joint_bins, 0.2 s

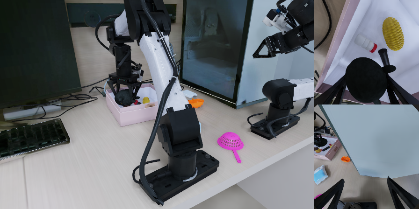R joints 54 10 52 -92 43 36, 111 -253 230, 83 -2 -55, 0 -100 3, 92. L joints -11 129 107 -70 -1 55, 425 132 55, -1 2 -100, -91 -42 0, 75. Camera -304 495 377, 75 -53 -41, -58 -82 0

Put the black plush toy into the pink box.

128 128 128 128 128 128 255 128 128 128 128 128 128 97
